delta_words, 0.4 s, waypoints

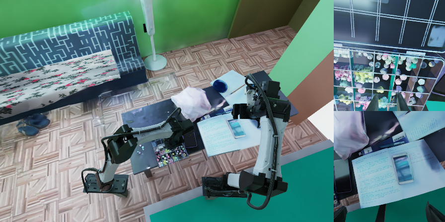R 341 683 410, 0 88 47, 100 0 -1, 92. L 26 943 346, 1 100 0, 89 -1 45, 20. Camera 993, -1 85 52, 100 1 0

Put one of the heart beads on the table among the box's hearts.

R right 0 tipaway 0 L left 43 up 47 away 7 tipaway 1 ccw 2 tipright 2 open 1
